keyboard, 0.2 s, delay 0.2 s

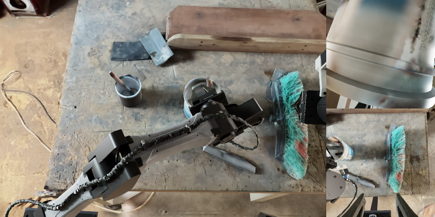R 321 555 248, 3 89 45, 100 -1 -6, 46. L 105 714 369, -23 47 85, -89 25 -38, 30. Camera 864, 0 92 40, 100 0 0

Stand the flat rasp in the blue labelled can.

L> r1 x30
